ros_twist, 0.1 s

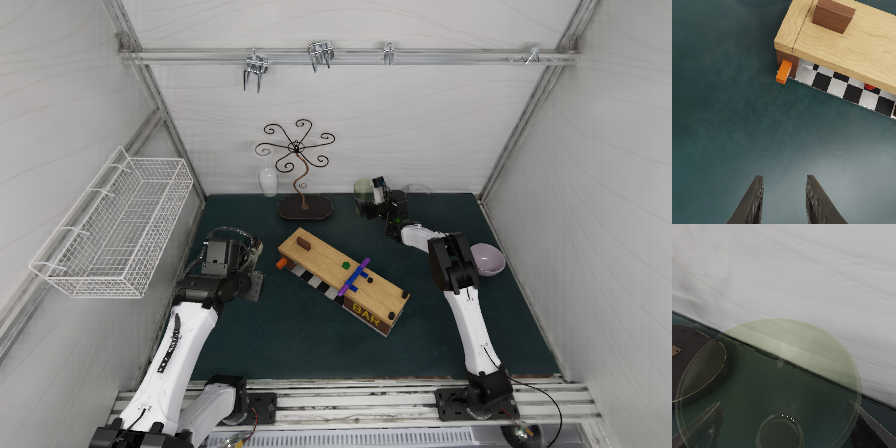R 670 -78 91, 85 48 -24, 49 -87 0, 89. L 260 262 191, 55 -16 -82, -27 -96 1, 30. Camera -135 66 887, 64 -2 -76, -2 -100 1

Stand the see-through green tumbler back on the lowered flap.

right_twist: {linear: {x: 0.022, y: 0.018, z: -0.017}, angular: {x: -0.01, y: 0.01, z: 0.03}}
right_gripper: {position: 0.089}
left_twist: {linear: {x: 0.000, y: 0.000, z: 0.000}, angular: {x: 0.00, y: 0.00, z: 0.00}}
left_gripper: {position: 0.030}
